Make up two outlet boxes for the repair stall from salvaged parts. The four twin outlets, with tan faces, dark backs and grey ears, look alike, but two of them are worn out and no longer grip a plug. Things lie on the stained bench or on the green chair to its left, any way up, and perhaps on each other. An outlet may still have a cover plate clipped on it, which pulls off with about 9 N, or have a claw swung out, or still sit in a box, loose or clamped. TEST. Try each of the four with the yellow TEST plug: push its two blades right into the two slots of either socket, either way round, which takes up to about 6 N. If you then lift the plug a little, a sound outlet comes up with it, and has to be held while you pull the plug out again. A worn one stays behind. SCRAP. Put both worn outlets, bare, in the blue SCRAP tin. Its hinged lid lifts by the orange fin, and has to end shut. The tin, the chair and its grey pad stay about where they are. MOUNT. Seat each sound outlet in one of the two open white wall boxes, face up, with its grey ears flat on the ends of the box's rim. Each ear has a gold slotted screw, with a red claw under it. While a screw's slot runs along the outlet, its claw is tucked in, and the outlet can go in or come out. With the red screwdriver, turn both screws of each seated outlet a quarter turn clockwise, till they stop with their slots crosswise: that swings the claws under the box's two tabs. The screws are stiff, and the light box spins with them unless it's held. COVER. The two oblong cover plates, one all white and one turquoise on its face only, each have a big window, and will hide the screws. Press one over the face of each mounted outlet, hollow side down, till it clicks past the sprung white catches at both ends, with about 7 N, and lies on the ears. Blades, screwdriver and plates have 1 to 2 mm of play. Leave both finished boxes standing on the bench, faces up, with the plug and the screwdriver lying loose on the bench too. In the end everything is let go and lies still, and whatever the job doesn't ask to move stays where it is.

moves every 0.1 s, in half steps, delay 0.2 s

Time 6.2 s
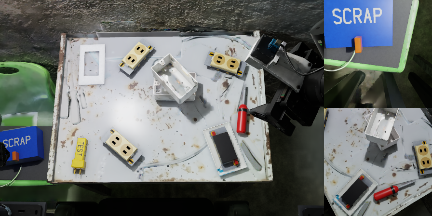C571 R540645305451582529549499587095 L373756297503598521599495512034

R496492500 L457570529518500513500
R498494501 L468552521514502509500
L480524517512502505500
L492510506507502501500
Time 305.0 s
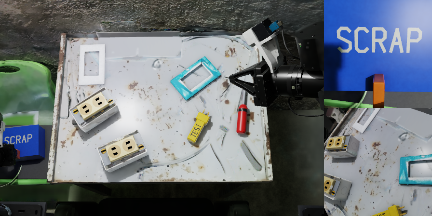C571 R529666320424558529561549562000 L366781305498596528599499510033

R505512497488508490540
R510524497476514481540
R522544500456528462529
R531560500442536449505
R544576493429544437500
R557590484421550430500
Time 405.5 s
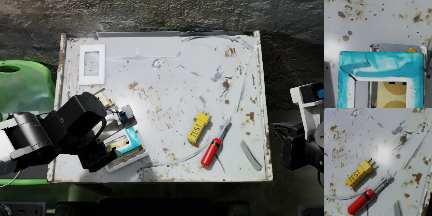C571 R548667295453568557588533533000 L463694292540590517542498409070

L507478496511504487500
L519476506511504487500
L530472514511502487500
L531472516509502486500
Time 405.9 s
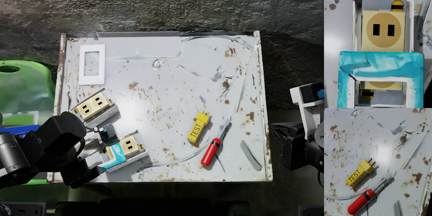C571 R548667295453568557588533533000 L457695287541590516540498408070

L531472516509502486500
L531472516509502486500
L529472517511502486500
L528474515510502488500
L522478511506502490500
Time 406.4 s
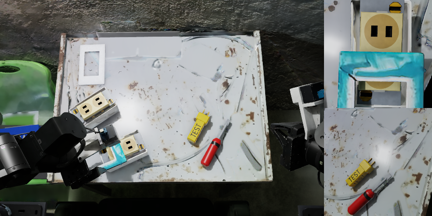C571 R548667295453568557588533533000 L458694287543589517539499408070

L515482508505500493500
L508488507
L502496504
hold
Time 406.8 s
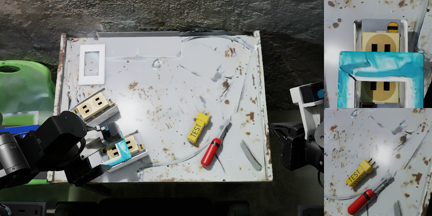C571 R548667295453568557588533533000 L461692288547586519539500408070

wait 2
L514502506
L531504513
L546506519498500501500
L551512521
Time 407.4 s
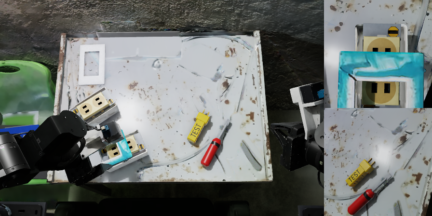C571 R548667295453568557588533533000 L463691289547586520538501408070

L543516518
L536520513
L519524506
L508524503
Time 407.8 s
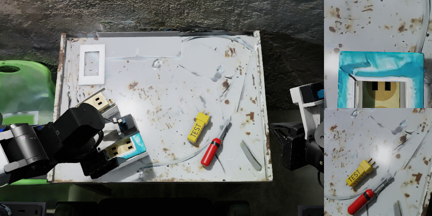C571 R548667295453568557588533533000 L470692293547586520538501407070

L503524501
L499528498
L495532496494500505500
L492532493494500505500
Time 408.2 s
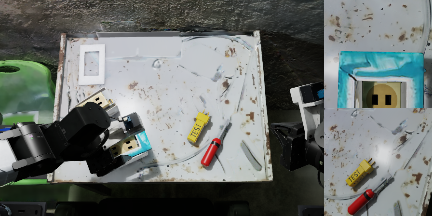C571 R548667295453568557588533533000 L473692294549585521538501407070

L489530492495500507500
L489528492495498507500
L487528493495498507500
L486528491493498508500
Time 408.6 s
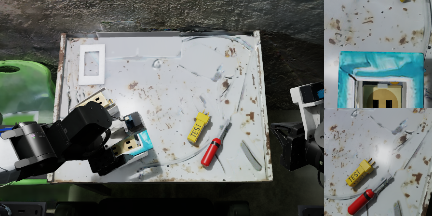C571 R548667295453568557588533533000 L473692294549585521538501407070

L488526490494500505500
L490520494496500505500
L494512497
hold
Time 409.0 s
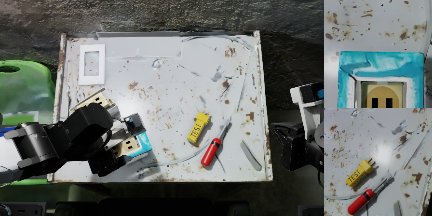C571 R548667295453568557588533533000 L472696293547586519538500407070

hold
hold
L499504498
L498508496
L498512496
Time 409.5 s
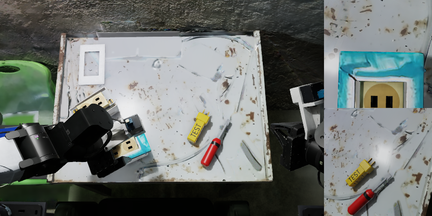C571 R548667295453568557588533533000 L472696293547586519538500407070

L499512498
L502512499
L503512501
L503516501
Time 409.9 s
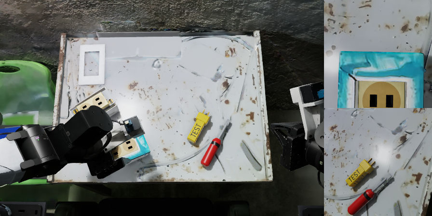C571 R548667295453568557588533533000 L471698293546587519538500408071

L502522499
L499528498
L496532497
L496524497
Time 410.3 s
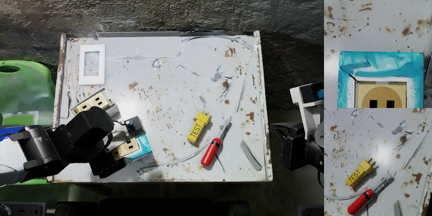C571 R548667295453568557588533533000 L472700293548586520538500408071

L493524495497500506500
L486524491496500509500
L484524490496500509500
L482524491496500509500
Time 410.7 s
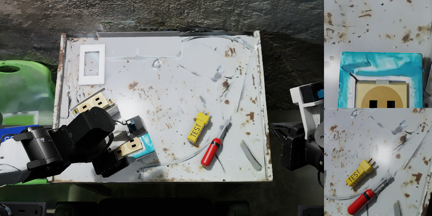C571 R548667295453568557588533533000 L474700294550584521538500408071

L482524491496500509500
L482524491496500509500
L482524491495500512500
L482524491495500512500
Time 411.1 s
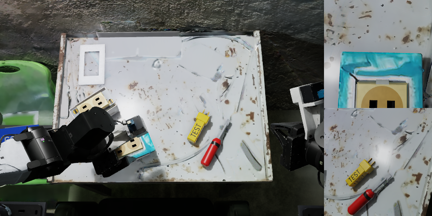C571 R548667295453568557588533533000 L474700294550584521538500408071

L481524490495500512500
L481524490495500512500
L481524490495500512500
L481524490495500512500
L481514490494500510500
L481504490494500510500
L481502490494496510500
L481502490495492512500
L482500491494488510500
L484500490496486509500
L483508493496486509500
L483516493496486509500
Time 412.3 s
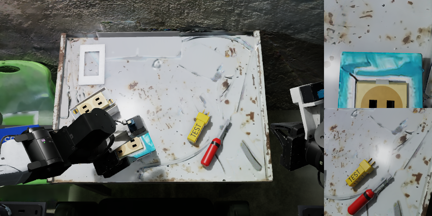C571 R548667295453568557588533533000 L474700294550584522541499409070

L480524492496488509500
L480532492496490509500
L480532492496492509500
L478530491494494510500
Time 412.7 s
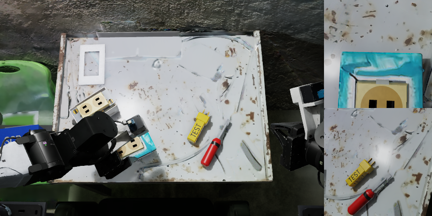C571 R548667295453568557588533533000 L474700294549584525545500411071

L477530490493496513500
L474532489493496513500
L474532489493498513500
L474532489494498514500
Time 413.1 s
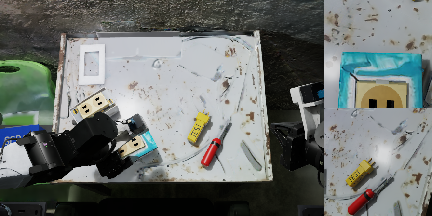C571 R548667295453568557588533533000 L475700294550583526547499412071

L473532487494498514500
L473532487492498515500
L473532487492498515500
L473530487492498515500
L473532487492498515500
L473532487492498515500
L473530487492498515500
L473532487492498515500
L473530487492498515500
L500500500500500500500
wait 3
L500504500
L500506500
L499506498500500500520
L497506499498500501520
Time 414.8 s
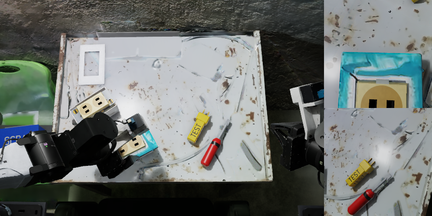C571 R548667295453568557588533533000 L475700295550582526547499412071

L500500500500500500512
L507484505
L509482504503500494500
L510482506503500494500
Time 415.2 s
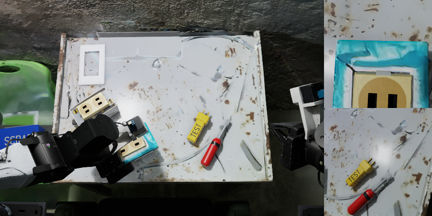C571 R548667295453568557588533533000 L474703294548584525547499412090

L509482504503500494500
L510482506503500494500
L509482504503500494500
L509484504
L507488505
L506492503
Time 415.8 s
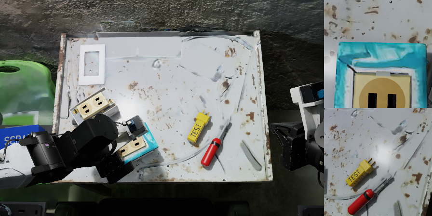C571 R548667295453568557588533533000 L474702294549584525547499412090

L506494503
L505494502
L504496503
hold
